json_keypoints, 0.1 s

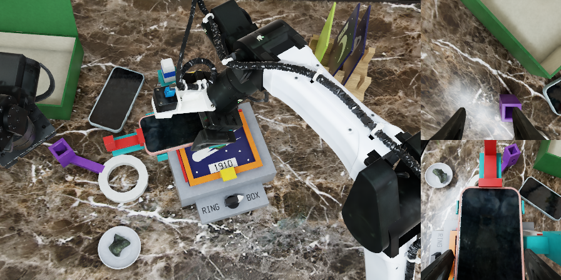R 333 19 152, -13 55 -83, 96 29 4, 84. L 320 319 102, 27 24 -93, 66 -75 0, 55. Camera -3 7 850, 40 -3 -92, 0 -100 4
{"right": {"points": [348.5, -46.7, 250.6, 283.1, 4.2, 149.5, 382.4, 34.2, 153.7]}, "left": {"points": [286.9, 289.8, 213.6, 344.5, 290.6, 101.9, 294.7, 346.6, 101.7]}}

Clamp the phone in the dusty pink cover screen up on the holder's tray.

{"right": {"points": [351.0, -50.7, 250.1, 282.4, -1.4, 149.0, 386.7, 29.9, 152.2]}, "left": {"points": [286.8, 289.8, 213.6, 344.3, 290.7, 101.8, 294.5, 346.6, 101.7]}}
